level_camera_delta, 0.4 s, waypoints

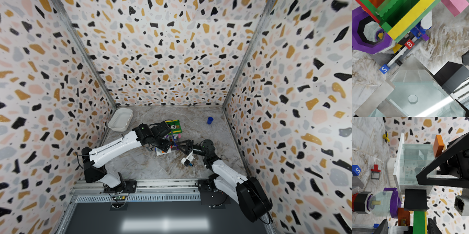R 25 691 333, -96 6 27, -5 -100 4, 45. L -76 671 335, 21 93 29, 86 -3 -52, 86. Camera 898, 1 77 64, 100 -1 0

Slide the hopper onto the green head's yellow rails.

R499489501503501502501 L498495500502500499458
